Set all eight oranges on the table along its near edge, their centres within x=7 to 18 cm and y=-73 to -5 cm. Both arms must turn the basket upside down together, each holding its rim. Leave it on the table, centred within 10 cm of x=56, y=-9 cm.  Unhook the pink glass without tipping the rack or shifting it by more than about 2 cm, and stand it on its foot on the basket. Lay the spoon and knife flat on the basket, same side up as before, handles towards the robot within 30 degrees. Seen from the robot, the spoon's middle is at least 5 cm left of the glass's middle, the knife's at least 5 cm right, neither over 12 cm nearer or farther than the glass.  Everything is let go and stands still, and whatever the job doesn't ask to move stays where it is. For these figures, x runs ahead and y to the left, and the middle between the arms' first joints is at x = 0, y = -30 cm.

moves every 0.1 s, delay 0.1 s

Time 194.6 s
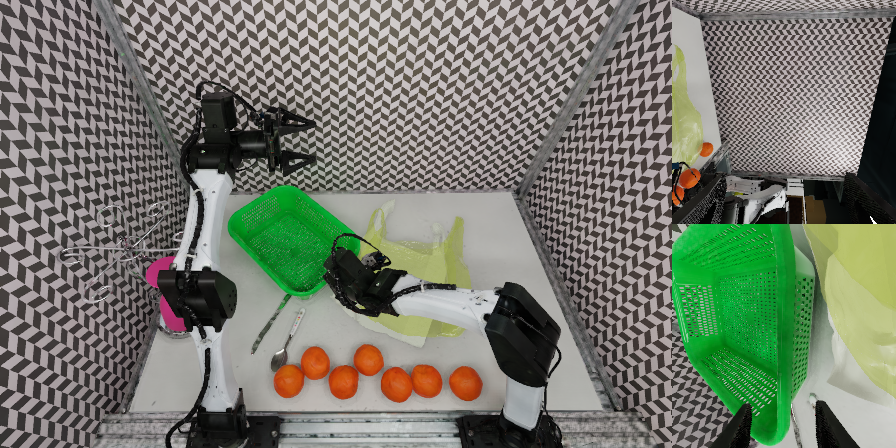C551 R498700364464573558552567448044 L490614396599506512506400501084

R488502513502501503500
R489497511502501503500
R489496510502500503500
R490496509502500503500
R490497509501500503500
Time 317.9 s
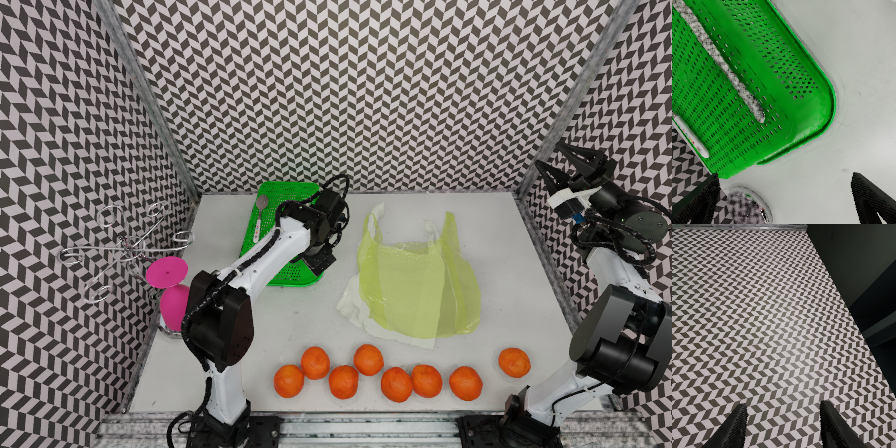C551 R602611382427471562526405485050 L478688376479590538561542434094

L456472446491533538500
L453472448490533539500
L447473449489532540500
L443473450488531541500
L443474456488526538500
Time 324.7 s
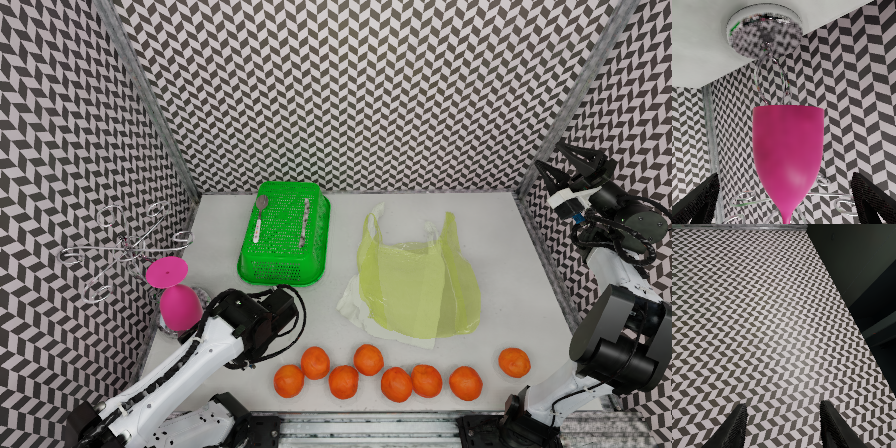C551 R602611382427471562526405485050 L427671327424548545444488418094

L485505513504489507500
L485506516505488507500
L485505516507488506500
L484504516508489506500
L484504514508490506500
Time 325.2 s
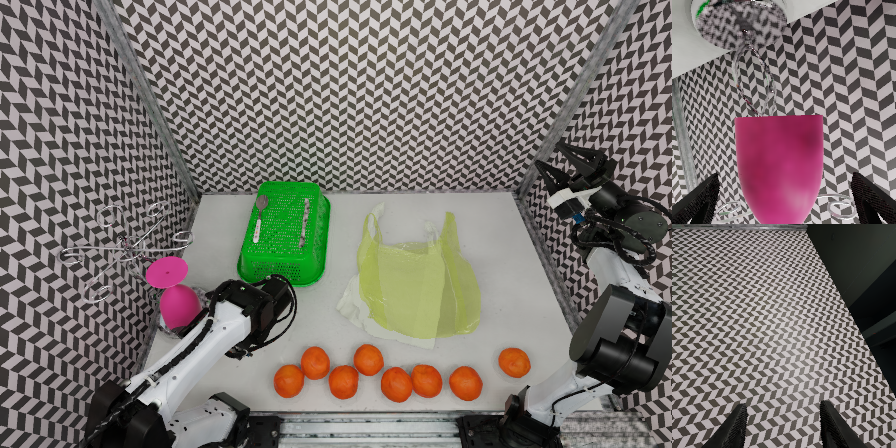C551 R602611382427471562526405485050 L421674330414540533458484411094

L485504512507491506500
L488503510506493505500
L493501508505496503500
L493501506505496503500
L493501505504496503500
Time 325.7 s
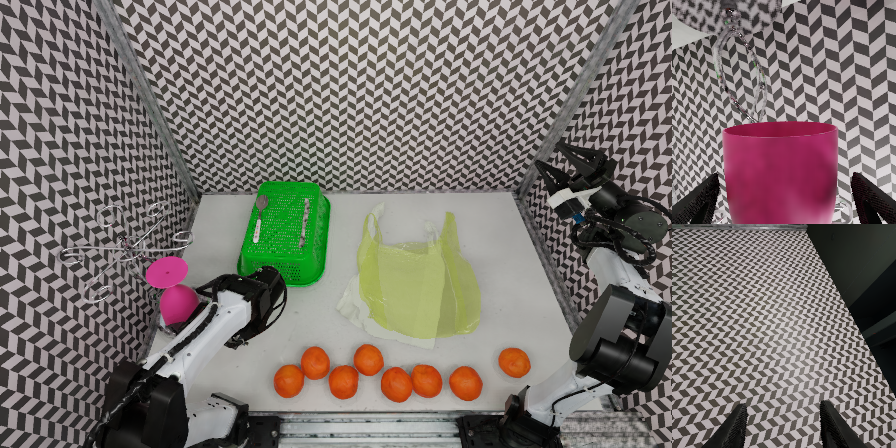C551 R602611382427471562526405485050 L416675333409533526469486406094

L491503504503495503500
L491503504503495503500
L491502504504495503500
L494502504503497502500
L496501503503498501500
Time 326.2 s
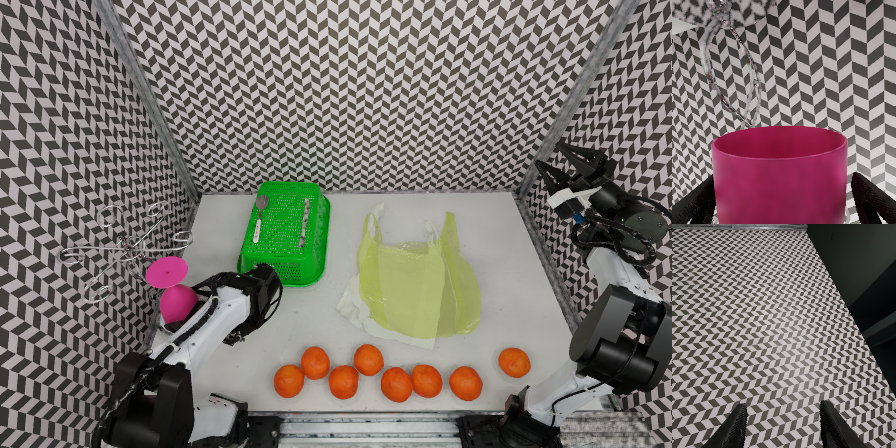C551 R602611382427471562526405485050 L413676334407529521474487404094

L498500503
L498500502
L499500502
L499500502
L499500502
L499500501
L499500501
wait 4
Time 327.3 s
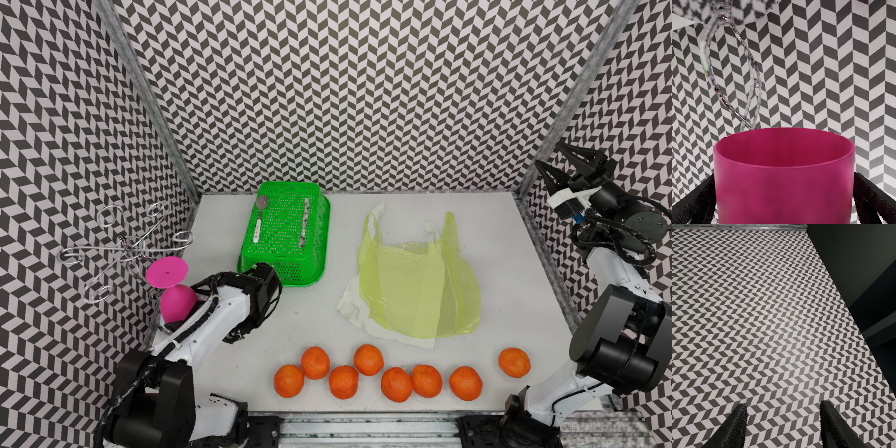C551 R602611382427471562526405485050 L413677335406528521475488404094

hold
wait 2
L501499501500500500495
L502499501500500500495
L502498501500500500490
L502497501500500500490
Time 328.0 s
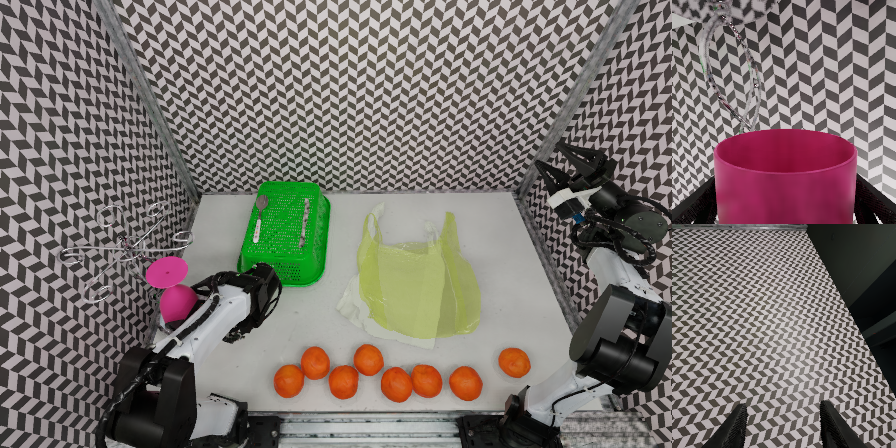C551 R602611382427471562526405485050 L413677335406528520476489404089

L502496500500500500490
L502496501499501500490
L502495501499501500490
L502495501499501499495
L502492501499501499495
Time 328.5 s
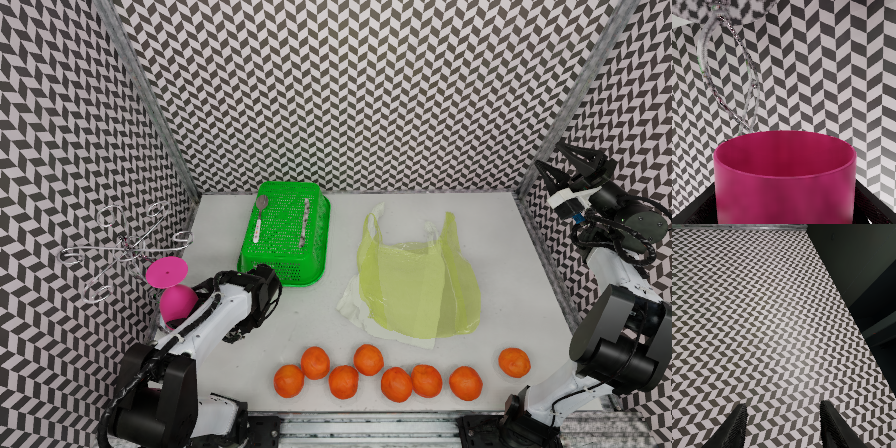C551 R602611382427471562526405485050 L413677335406528519477488403080

L502489501499501499495
L502486502500501499505
L502486501
L502485500
L502485499
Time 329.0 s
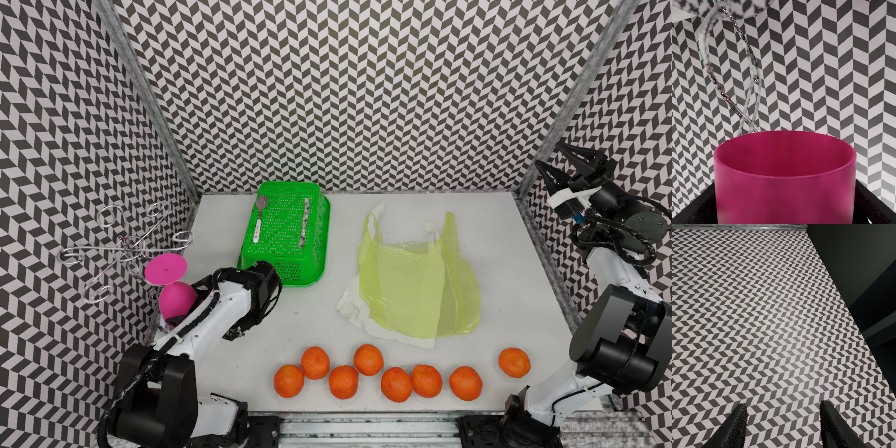C551 R602611382427471562526405485050 L413675335406528519477489403080

L502487499
L502490498
L502493498
L502493499
L502494500
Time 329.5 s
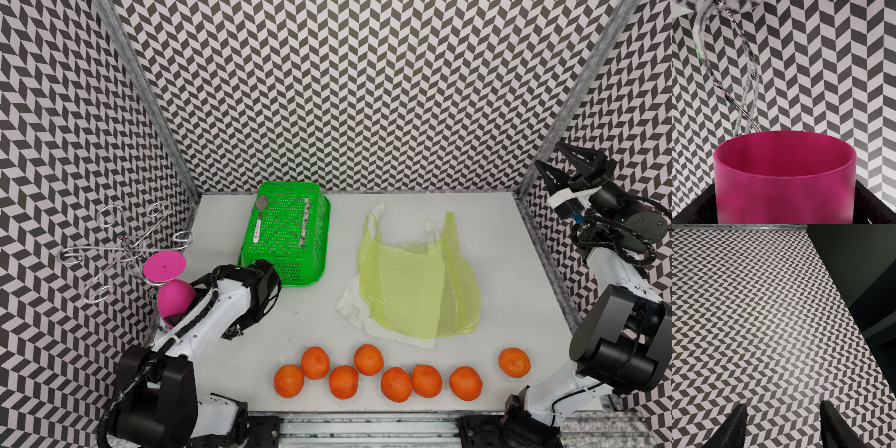C551 R602611382427471562526405485050 L413673335406528519477487403080

L502494500
L502494500
L502494500
L502494500
L502494500
L502495500
L502497499
hold
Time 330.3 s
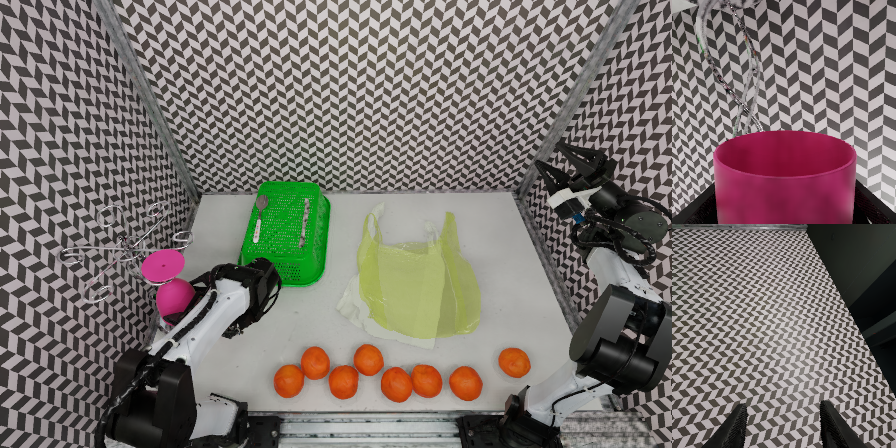C551 R602611382427471562526405485050 L413672335406528520476489403080

hold
hold
hold
hold
L500502499
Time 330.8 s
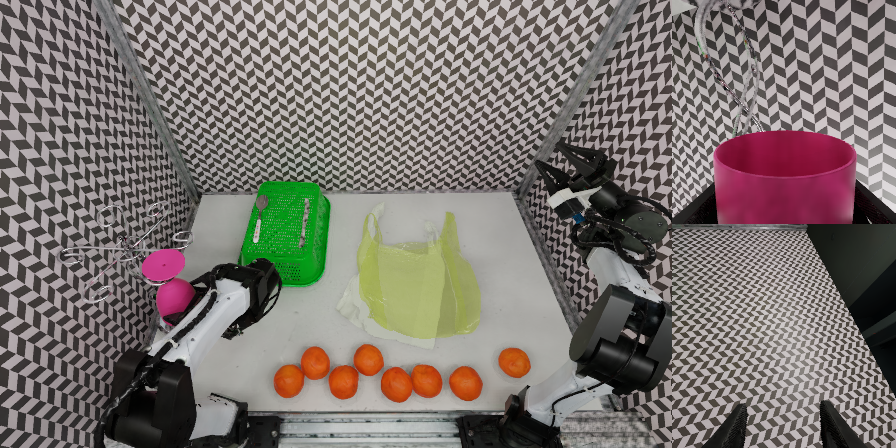C551 R602611382427471562526405485050 L413671335406528520476488404080

L500502497
L500503495
L499503494
L498504492
L496505491
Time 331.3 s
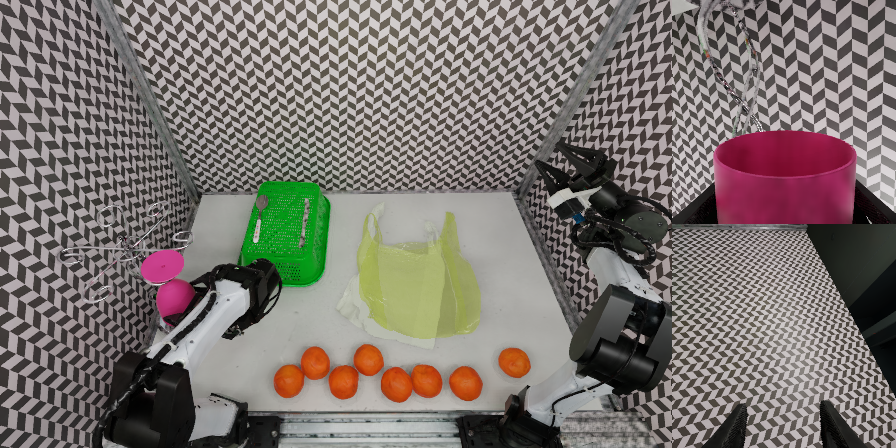C551 R602611382427471562526405485050 L413671335406529520476490403080

L495506491497498501500
L494506492497497501500
L494506493497497501500
L493506494497496501500
L492506493497496501500
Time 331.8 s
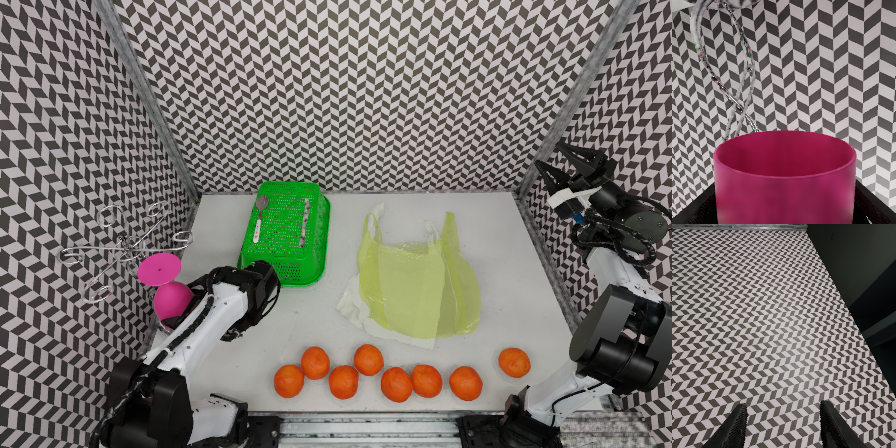C551 R602611382427471562526405485050 L413671333406529520477491403080

L492506493496496501500
L492506493494496500500
L492505493492496500500
L492504494491496499500
L493503495490496499500
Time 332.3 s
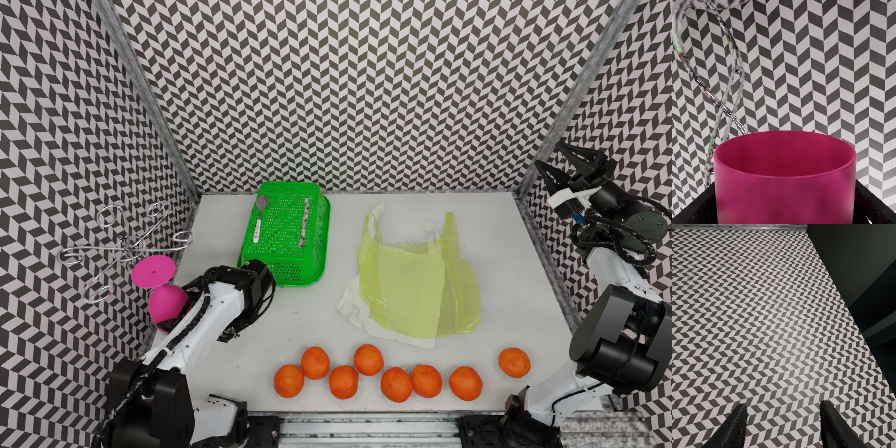C551 R602611382427471562526405485050 L410671331406530515481489402080

L493502496488496498500
L494501497486496498500
L494500498484496497500
L494500499483496497500
L495500501483497496500
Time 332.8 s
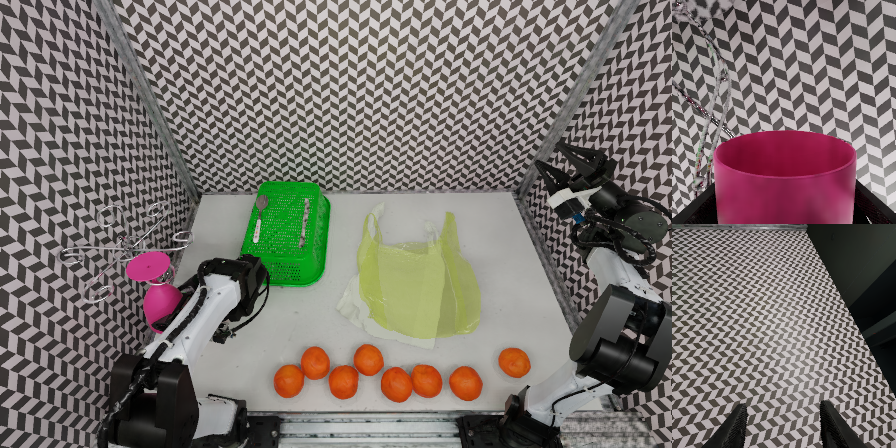C551 R602611382427471562526405485050 L408670331406534505486478404080

L497501503483498496500
L498501503485499497500
L499503501488500498500
L498504498491500499500
L498503497493500499500
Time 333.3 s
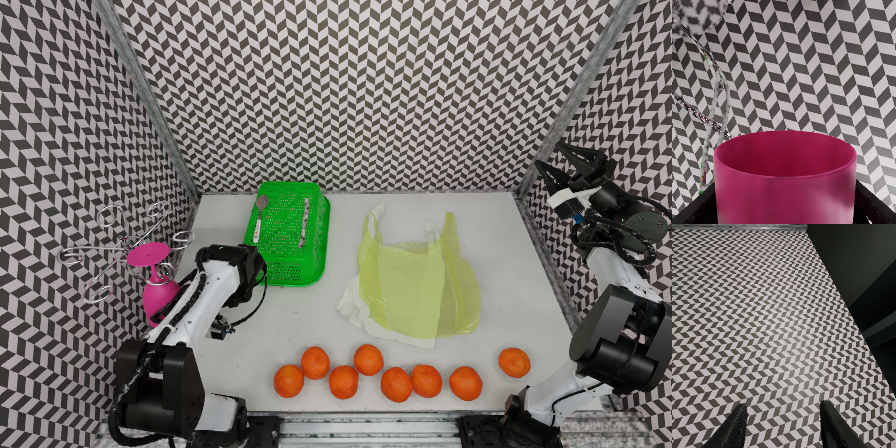C551 R602611382427471562526405485050 L408669333407538501486468406080

L498503498495499500500
L497503498496499500500
L497502498496499500500
L497503498496499500500
L498503499497499500500
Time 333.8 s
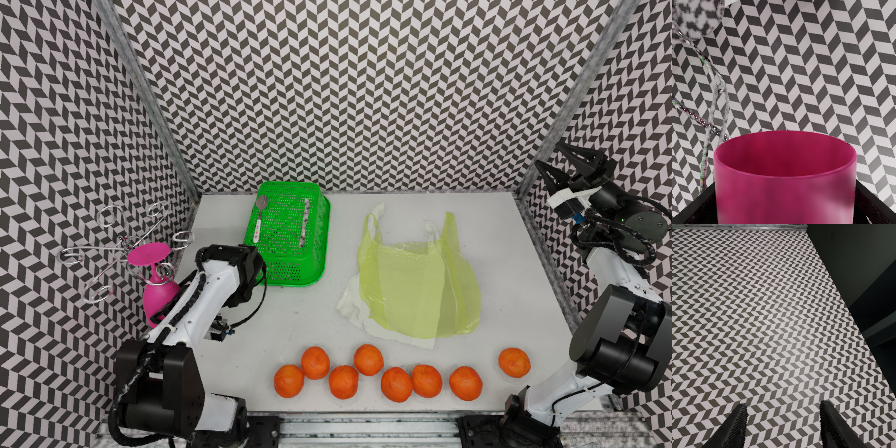C551 R602611382427471562526405485050 L408670332408538500486466407080

L498502499497499500500
L498502499497499500500
L498502499497499500500
L498503499497499500500
L498503499497499500500
L498502499497500500500
L498502499497500500500
L501502502497501500500
L503502506
L506502509498503499500
L508502510498504498500
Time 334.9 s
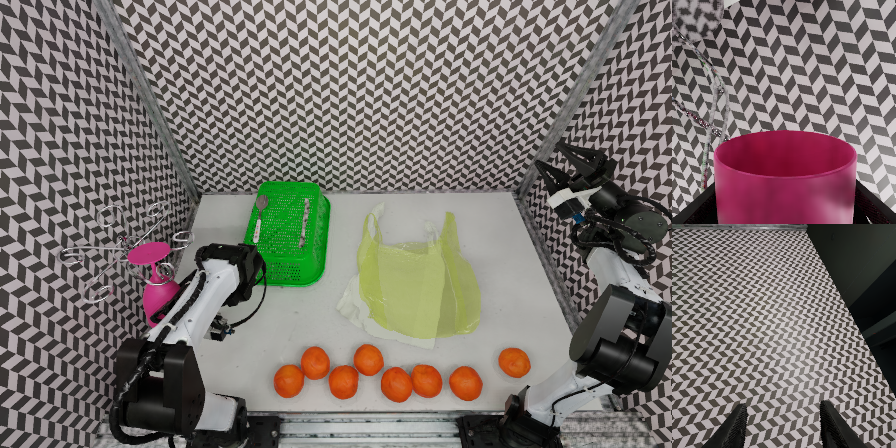C551 R602611382427471562526405485050 L408670333408539499486464408080

L511503508498505498500
L512503508498505498500
L512504507500505498500
L512504506501505499500
L513504506502506499500
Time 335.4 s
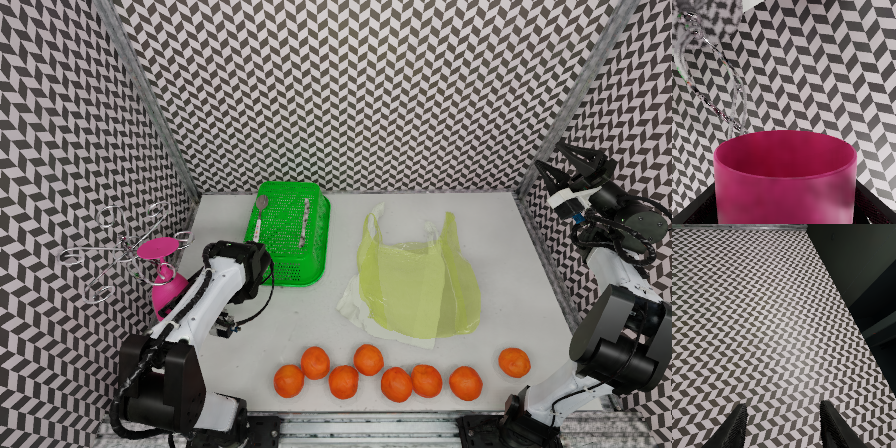C551 R602611382427471562526405485050 L412670336409541505479465409080

L512504505503506499500
L512505503506506500500
L513506501509506501500
L513507500510507502500
L513506501511507502500
